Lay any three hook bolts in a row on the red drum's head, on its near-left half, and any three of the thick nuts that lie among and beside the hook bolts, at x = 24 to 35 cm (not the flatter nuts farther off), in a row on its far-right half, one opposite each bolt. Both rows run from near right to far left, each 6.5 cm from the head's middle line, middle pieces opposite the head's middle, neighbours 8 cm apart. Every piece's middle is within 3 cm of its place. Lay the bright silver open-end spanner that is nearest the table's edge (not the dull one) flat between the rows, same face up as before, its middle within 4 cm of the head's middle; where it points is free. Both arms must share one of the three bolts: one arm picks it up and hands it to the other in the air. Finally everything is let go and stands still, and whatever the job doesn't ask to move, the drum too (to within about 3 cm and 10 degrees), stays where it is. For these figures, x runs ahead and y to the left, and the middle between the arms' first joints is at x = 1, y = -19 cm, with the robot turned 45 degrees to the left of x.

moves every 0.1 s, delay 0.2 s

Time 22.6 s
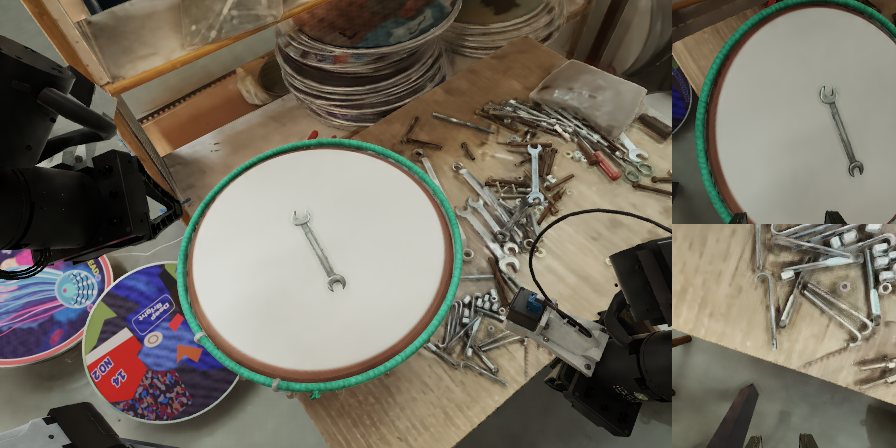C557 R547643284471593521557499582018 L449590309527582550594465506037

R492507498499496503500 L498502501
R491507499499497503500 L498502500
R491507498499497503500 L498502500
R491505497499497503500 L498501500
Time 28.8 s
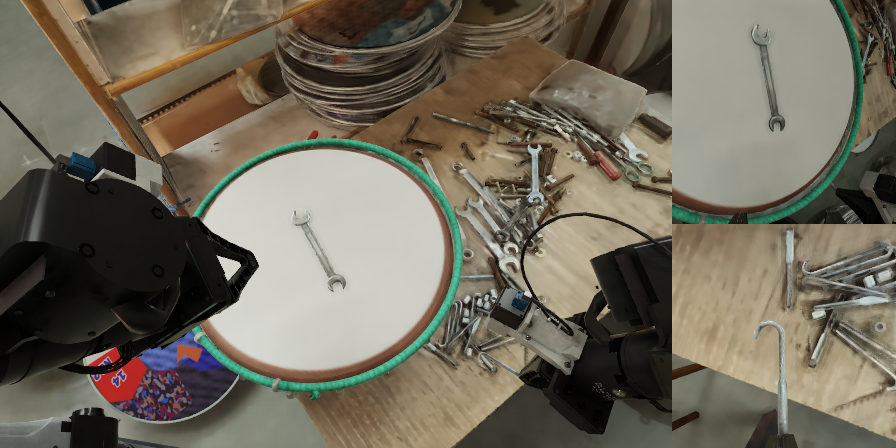C557 R540642282456589514556515582003 L472591292540574554578442522037

R477445503497500518498 L518505502501483487500
R477448505496501518498 L514506503501485489500
R471452509496502518498 L510512510501489494500
R465455511495503518498 L508514516502493498500
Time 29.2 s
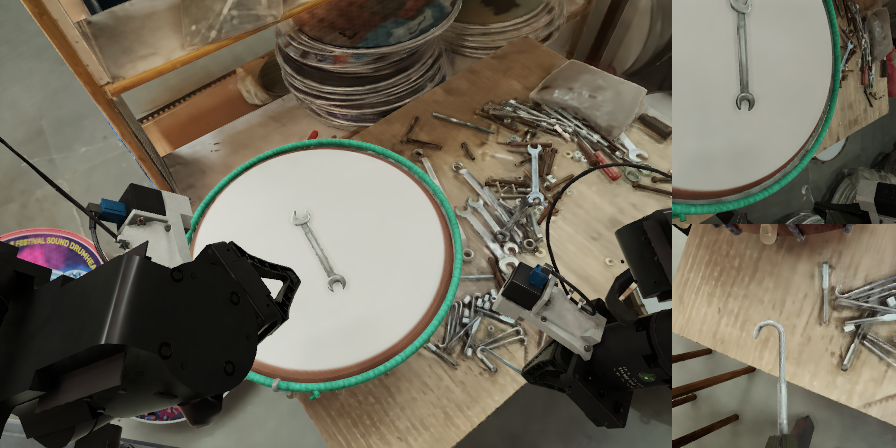C557 R536631281447584508554526580003 L479593290542570558568433531037

R461455512494503517498 L506517519502496501500
R457459514493503517498 L502513515501497503500
R455463518493504517498 L499509509501499505500
R455466518492504516498 L499505505501500504500
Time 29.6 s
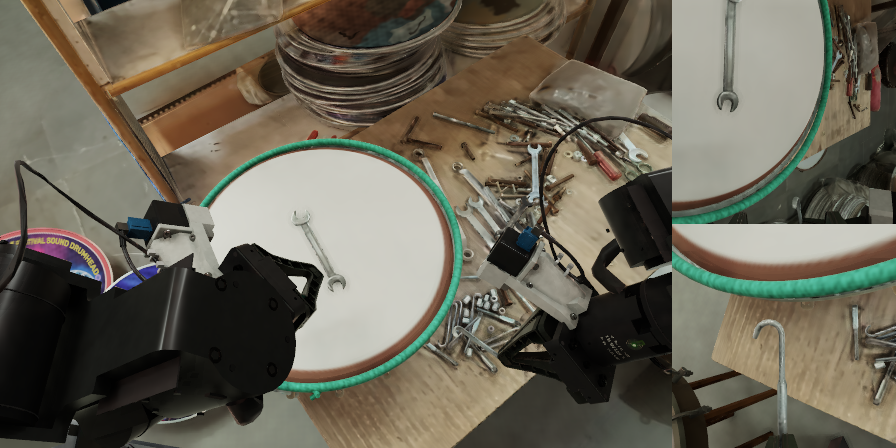C557 R528623284438578503552538576003 L483596292543566562560429535037

R455469517492504515498 L499505504501500504500
R455470518492504515498 L499505504500500503500
R458472517492504514498 L499505505500500503500
R469475512494503511498 L499504504
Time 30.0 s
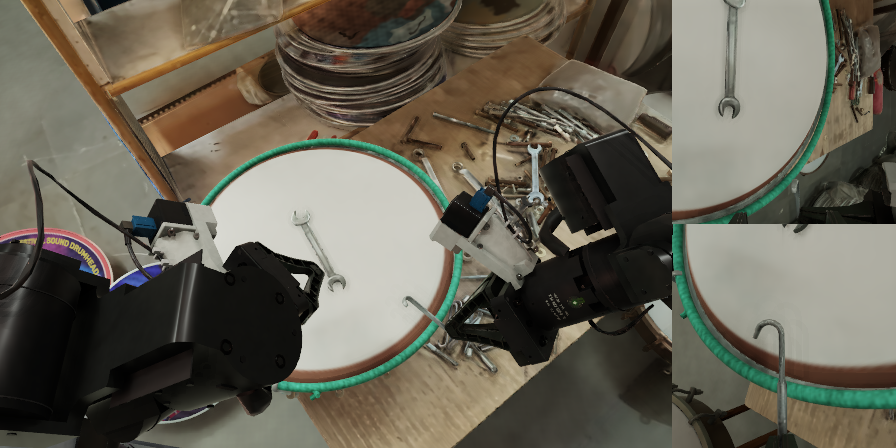C557 R515618290429571500549550571003 L483597293542566562561429535037

R474475510495502510498 L500503501
R475474510497501510498
R475474512498501510498
R478476510498500510498
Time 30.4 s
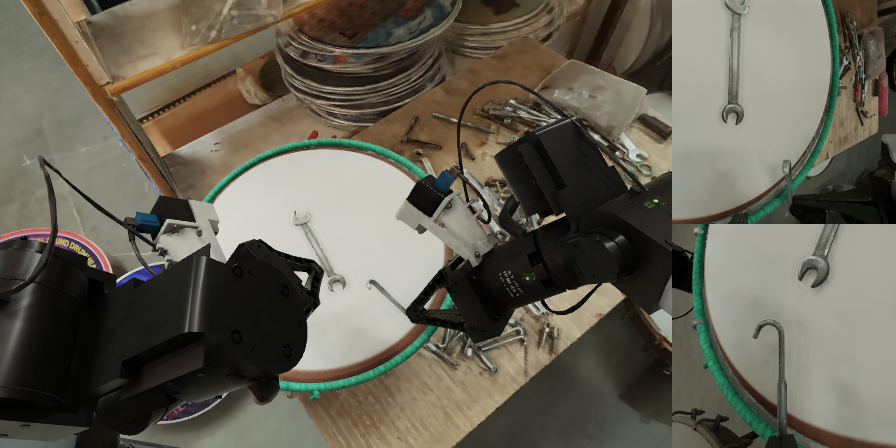C557 R506617294425566497549558565003 L483598294540567562563430535037

R481476508499500509498
R483476507500499509498
R484476507501499508498
R484476508501499508498
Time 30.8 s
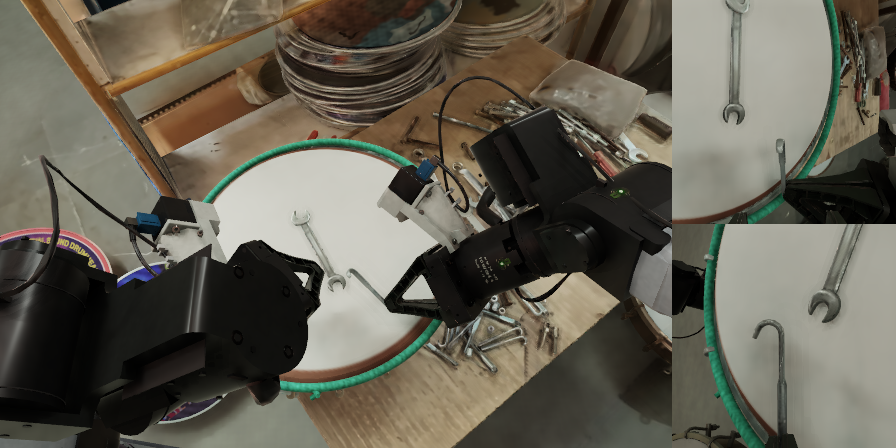C557 R500617296423563495548563561003 L483598294540567562563431535037

R485476507501499508498
R486477507502499508498
R488477506502499508498
R490477505503498507498
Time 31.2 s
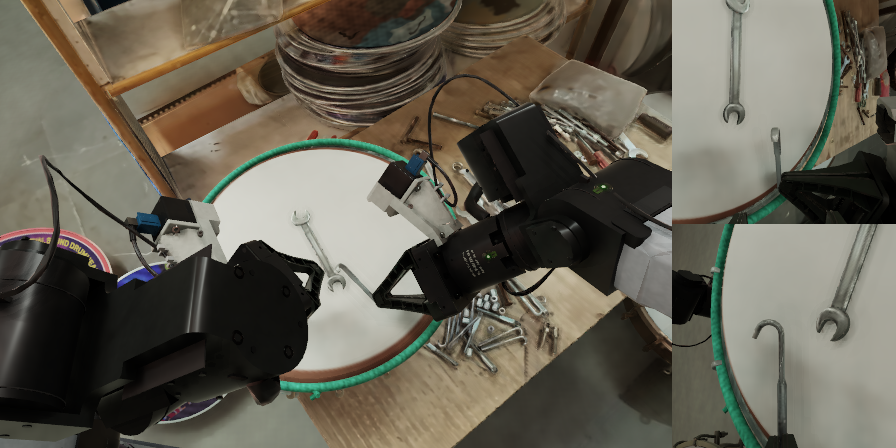C557 R498616297421562494547565559003 L483598294540568562563431535037

R492478504503498507498
R493478504504498506498
R493478504504498506498
R493478504504498506498
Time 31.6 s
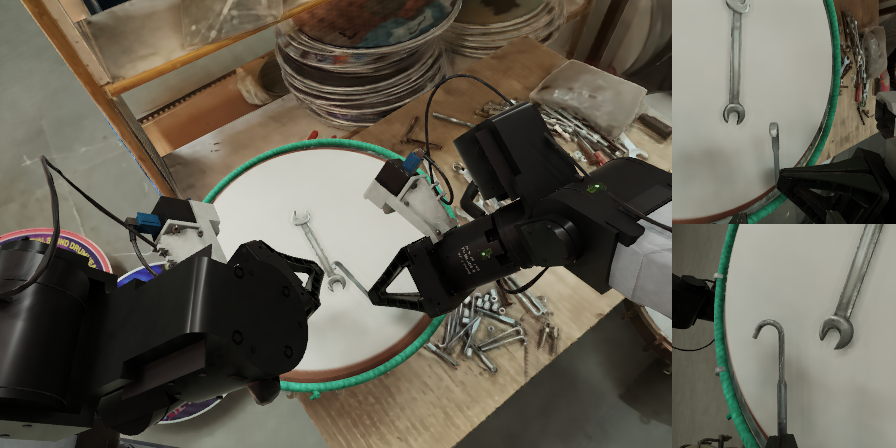C557 R497616298421561494547566558003 L483598294540568562563431535037

R494482502503498505498
R497489501502499504498
R498494500
R500497500
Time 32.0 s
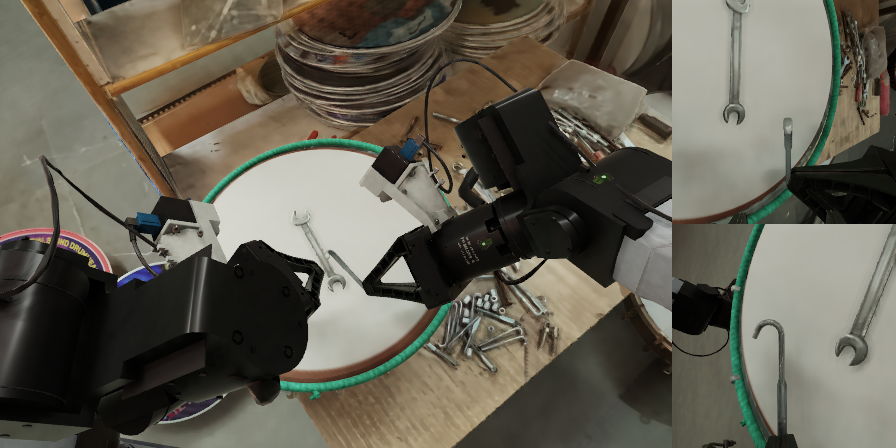C557 R496612299418558495543567561003 L483598294540568562563431535037

hold
hold
hold
L505506508
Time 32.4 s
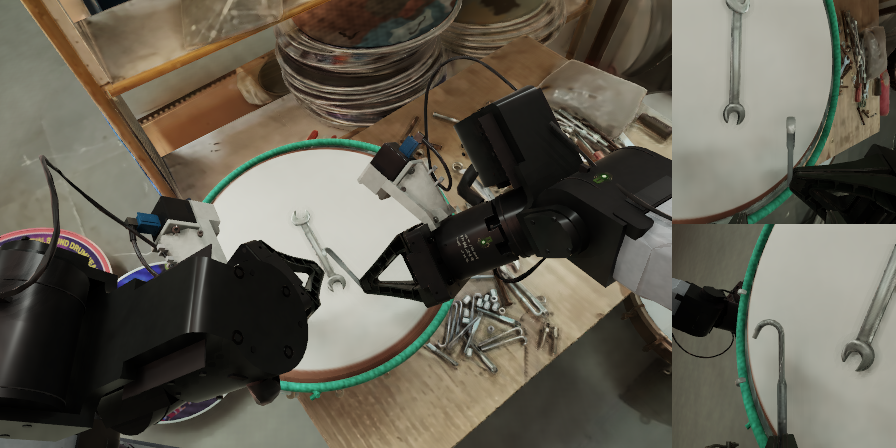C557 R495611299418556494542567561003 L483598294540568562563431535037

L510513516
L512520520
L511522517500503504500
L509519513500504505500
L508514509500504504500
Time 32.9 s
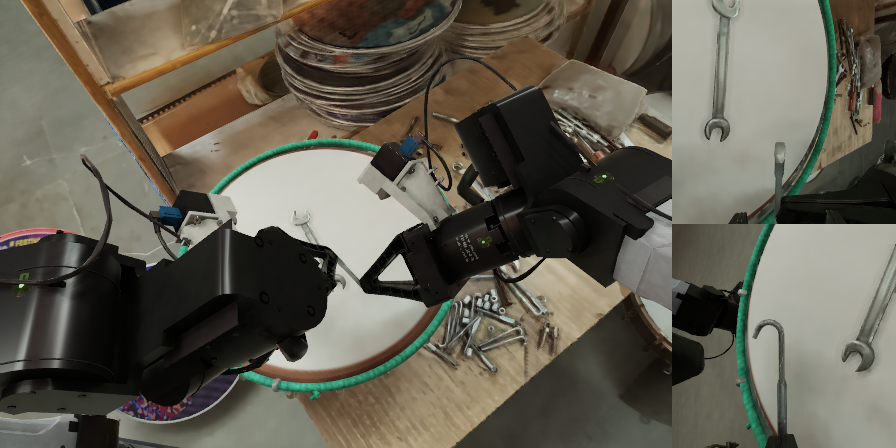C557 R495611299418556495542567561003 L486602300540566563559429537037

L507511507500504503500
L505509505500503502500
L504508504500503502500
L504507504500502502500
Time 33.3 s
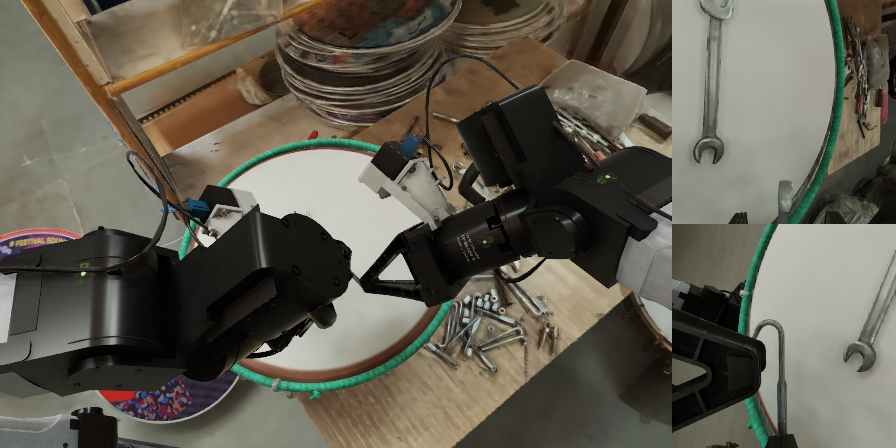C557 R495610299417556495542567562003 L489606304540567563561430536037

L504507504500502502500
L504507504
L504507504
L503505503
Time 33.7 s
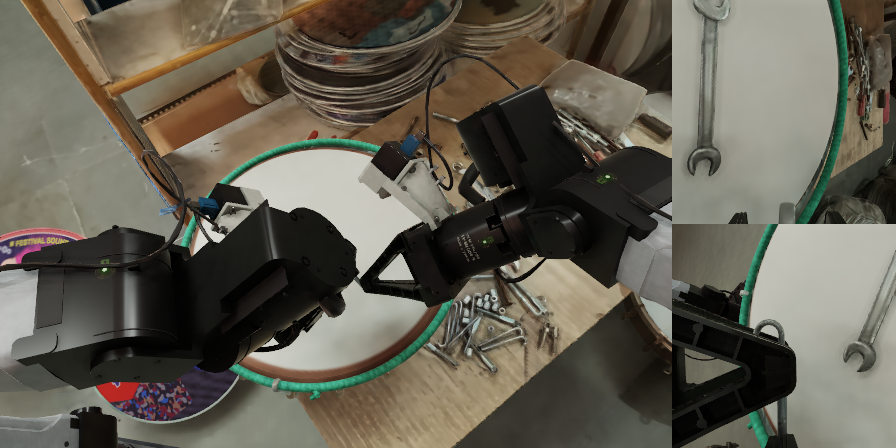C557 R495610299417556495542567562003 L490608306540567563561430536037

L502504501
L502502500
L502501499
hold
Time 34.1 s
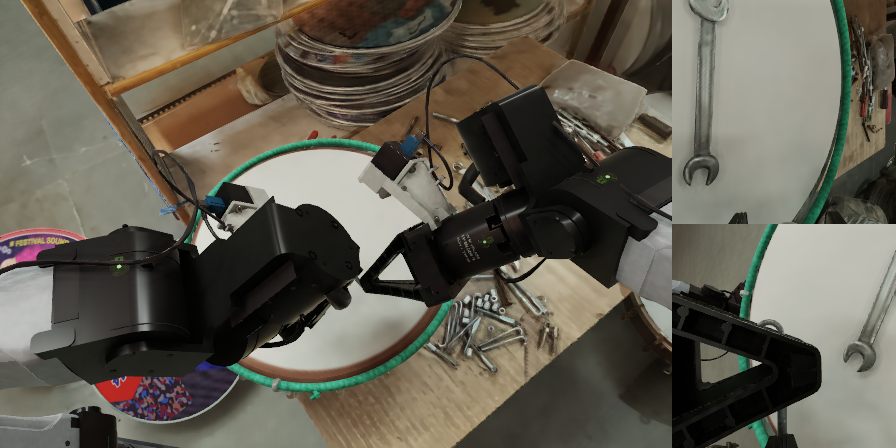C557 R495610299417556495542567562003 L490610307539567563562430536037

L501501499500502501463
L501500499500501501463
L501500500500501501487
hold
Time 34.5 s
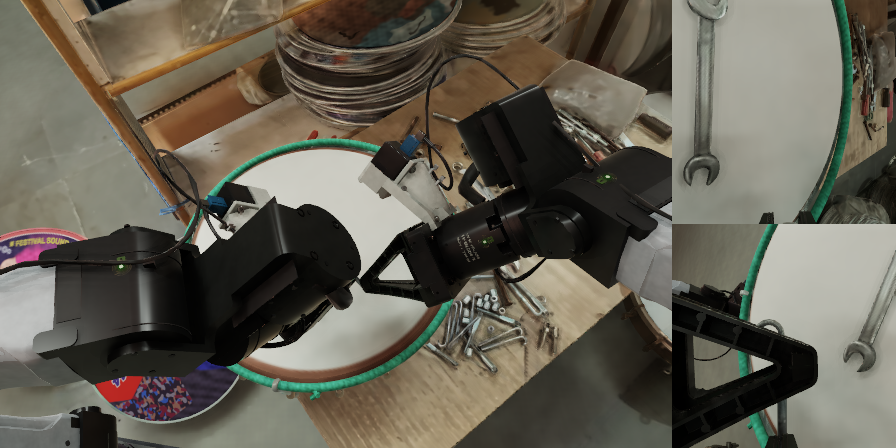C557 R495610299417556495542567562003 L491610307539568562563431536009

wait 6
R500501499499500499516
R500501499499500500516
R500500499500500500511
L499494500
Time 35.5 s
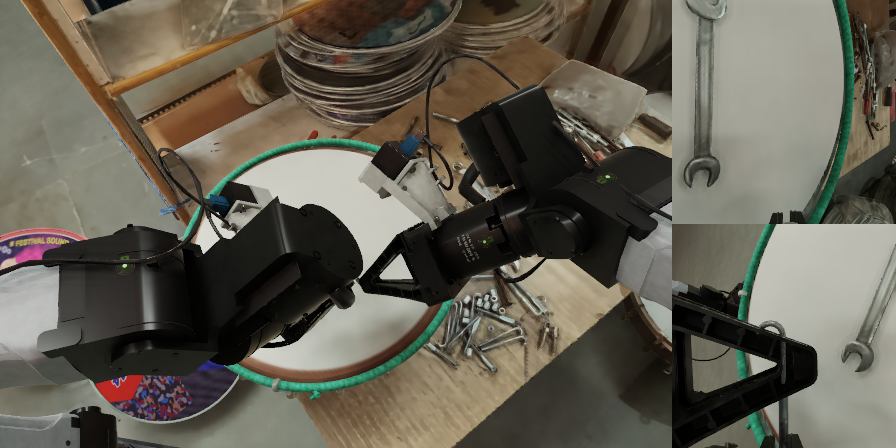C557 R495610299418556495542567562012 L491611307539568562564432535005

L499494500501499497496
L499494500501499497496
R510498498502501497500 L499494500501499497496
R520496496504503495500 L499494500
R531499493508504492500 L495494502499500500496
R539505493511506490500 L491495504497502502496
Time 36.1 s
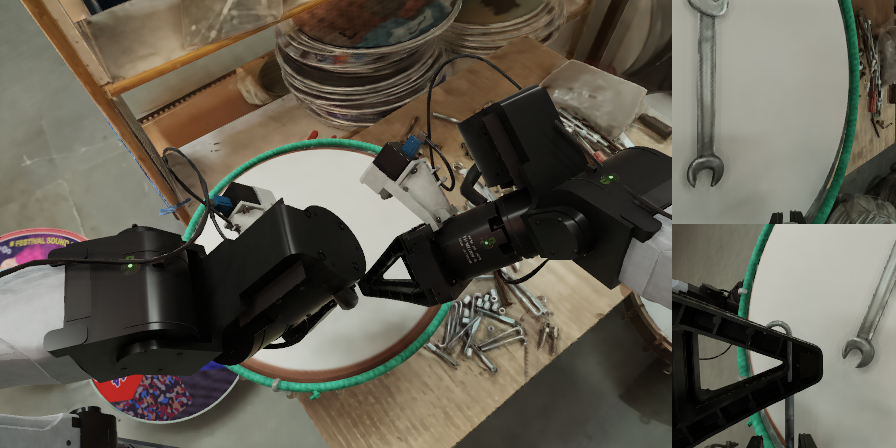C557 R497610297419558495544566561018 L491611307539569561565432535005

R541512493510506489500 L490495505496503504496
R540520493510506488500 L487494507494507506496
R539525493510506488500 L485495508492510508496
R538528492509505488500 L484497509492511509496
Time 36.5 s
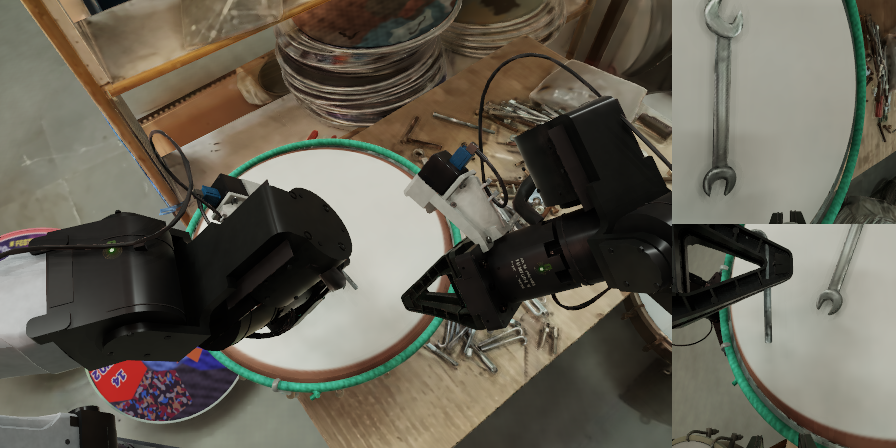C557 R509610293424564507553556564018 L486610309536573558568437537005

R538530492508505488500 L485500509491513509496
R537532492508505488500 L485504511490514510496
R536532491507505488500 L485507512490515510496
R535533491507505488500 L486511512490516511496
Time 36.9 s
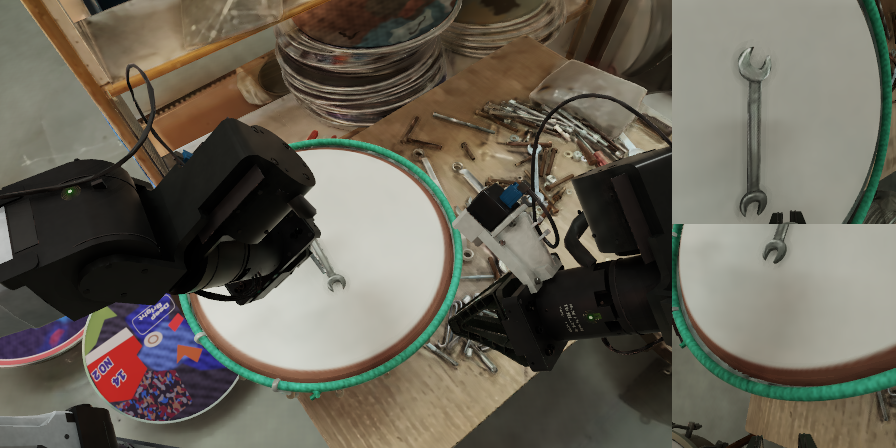C557 R520618289431570518562544565018 L478609314531581549576448539005

R535534492507504488500 L486514512489516511496
R535534492507504489500 L486513513490516511496
R534535493508504488500 L486514514490516511496
R532536493508504488500 L485514515490516510496
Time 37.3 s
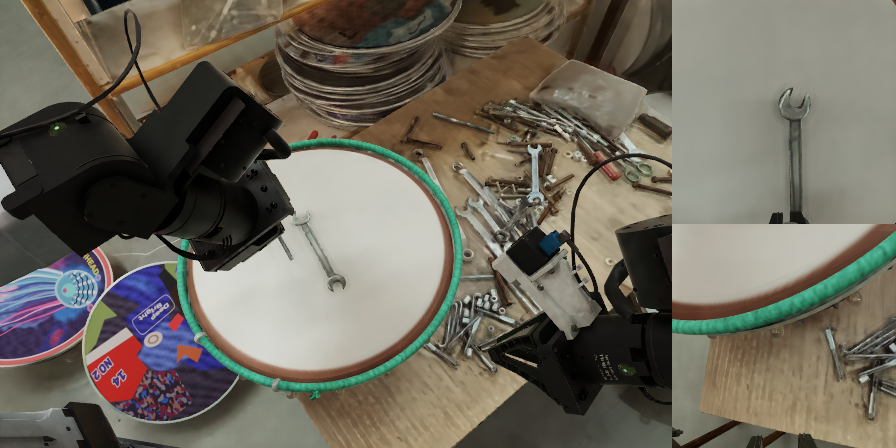C557 R530626285439574527569534563018 L471612318525589539584460536005

R531535495508504488500 L485514516490515510496
R527534499509505487500 L485516516489515510496
R521532501509505487500 L487516514490515510496
R518530501508506487500 L488515513491514509496
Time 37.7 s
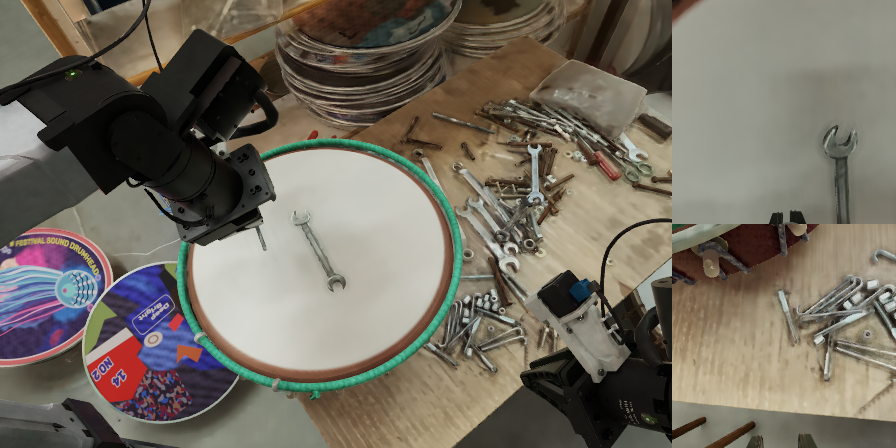C557 R539636282448577538576521562018 L464616324517595526592475531005

R514522501504505490500 L493511509493511506496
R507517504501504493500 L495510508494510506496
R502514506500502496500 L496511506493509506496
R499515505498502497500 L496513506493508506496
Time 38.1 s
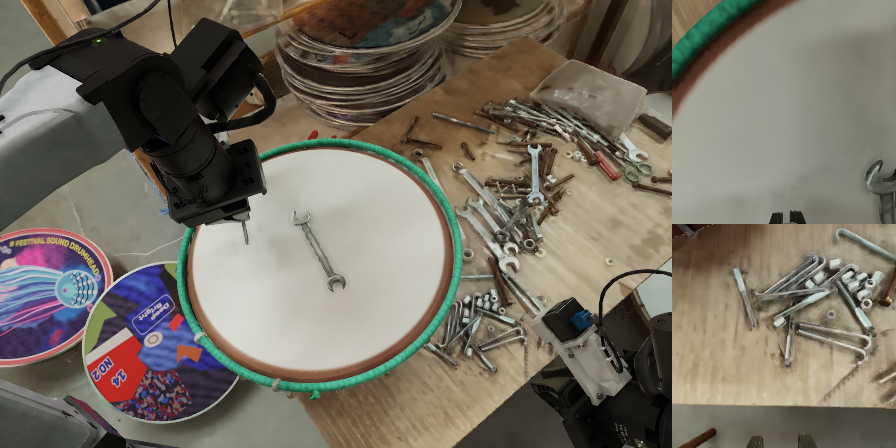C557 R544643283458577547580507559018 L459619327510598517596487523005

R499516502496502497500 L496513506494507506496
R499515502496501498500 L496511505494507505496
R500513501496501498500 L496508505495505504496
R500511500497501498500 L496510505495505505496
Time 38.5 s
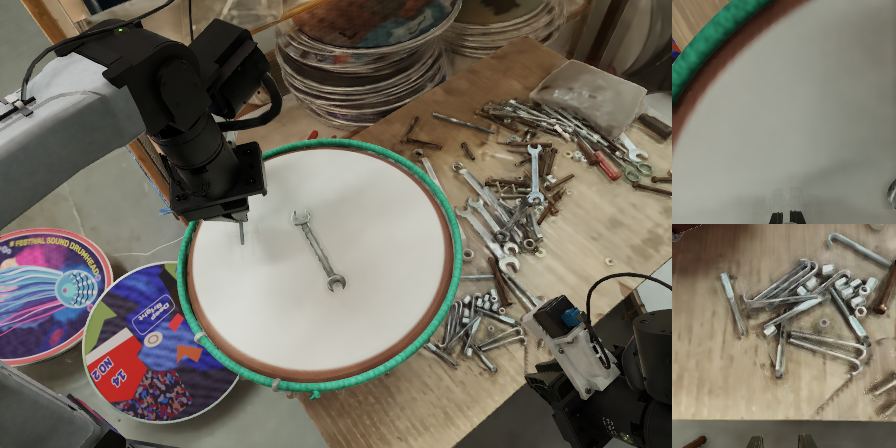C557 R543646285459577549581505559018 L458622328505599510598494516005

R501509499497501498500 L497511504495505506496
R501507498497501498500 L498511503495504506496
R501507499497501498500 L498509503497503504496
R501506499498500498500 L499506503498502503496
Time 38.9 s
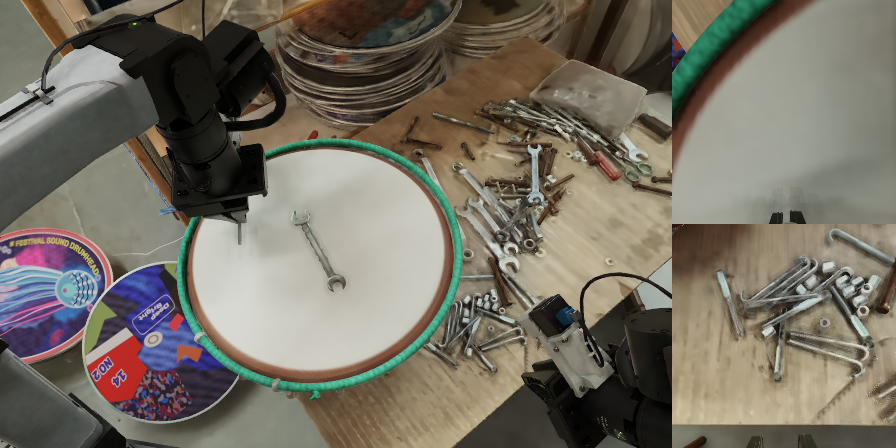C557 R543647285460577549581505558018 L457624329501600506599498512005

R501506499 L499505503499502502496
R501505499 L499505503
R501503499 L499505502
R501502499 L499504502
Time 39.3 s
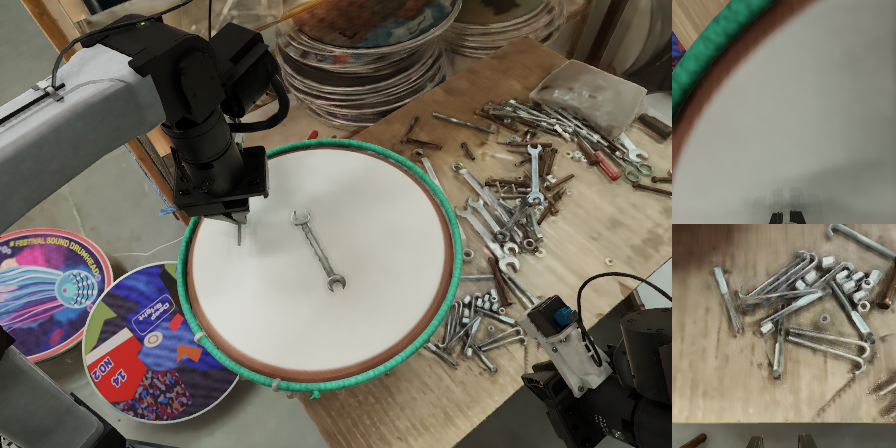C557 R543648285461578548581505558018 L457624329500600505599499511005

L499503502
hold
hold
hold
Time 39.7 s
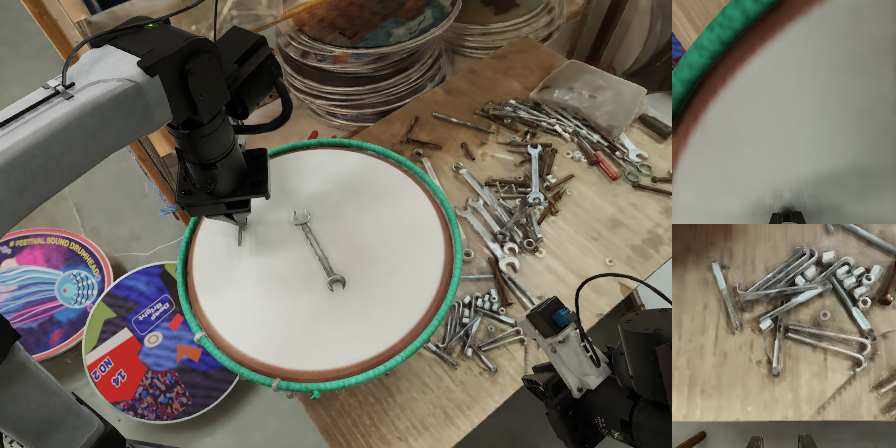C557 R543649285461579547581505558018 L457626330499600504600501509005

hold
R494508505500502500500 L500500500500499500516
R488516511500504500500 L500500500500499500516
R486524511497506500500 L500500500500499500512
R491527509496508499500
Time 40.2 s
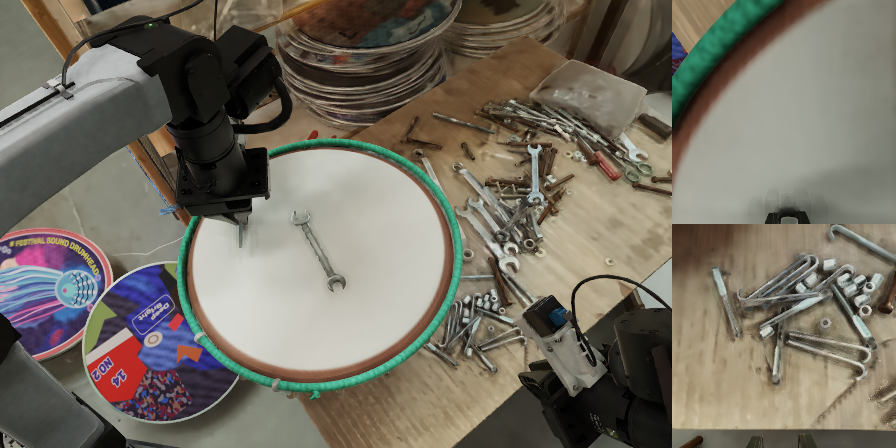C557 R541649287460578549581504559018 L457626330499600504600501509014

R495523508497507499500
R497518507498506500500
R497514506498505500500
R497510504499504500500
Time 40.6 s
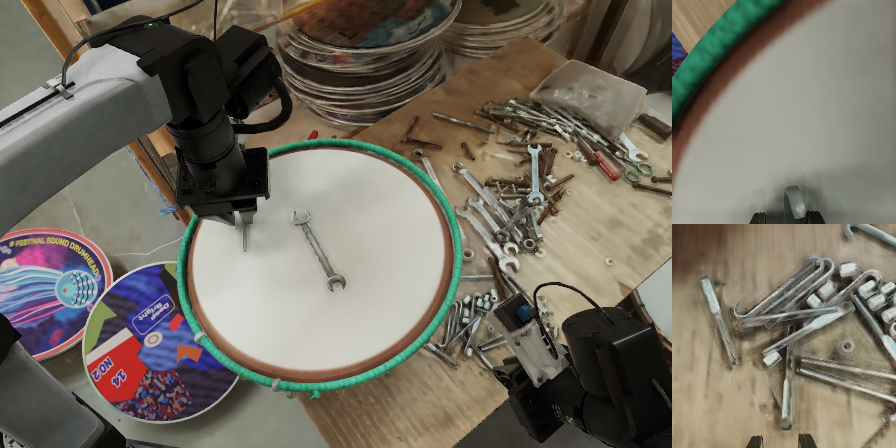C557 R537657290462579549583505556018 L457626330499600504600501509020

R498508503499503500500
R499507503
R498507503
R498508502
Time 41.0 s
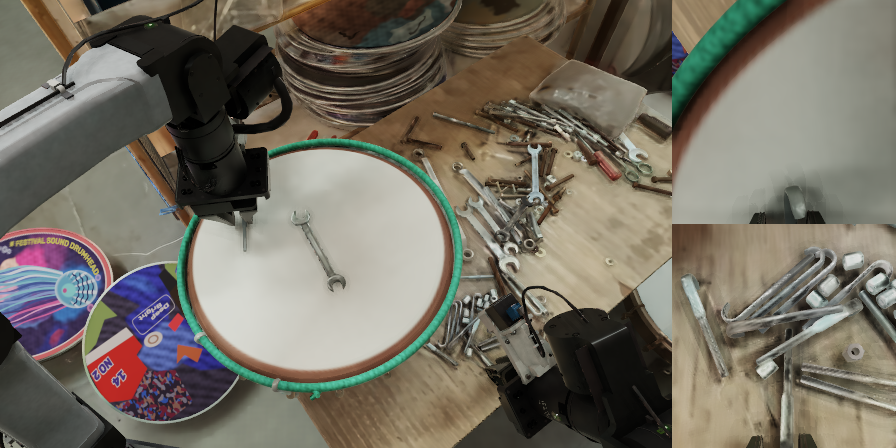C557 R536662292463579549584506554018 L457626330499600504600501510020

R498507503
R499505502
R499503501
hold
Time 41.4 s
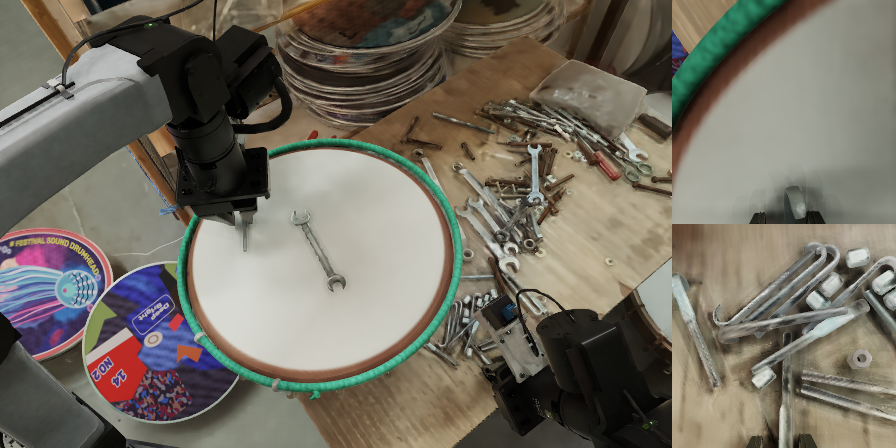C557 R535664293463579549584506554018 L457626330499600504599501510020

hold
R501502499
R501502499
R501502499
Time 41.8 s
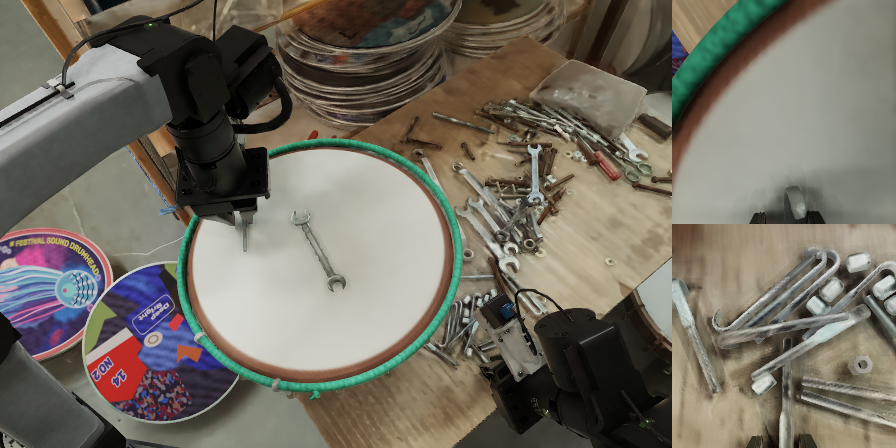C557 R535664293463579549584506553018 L457626330499600504599501510020

R501501499
R501502498
R501501499
R501501499499500499482
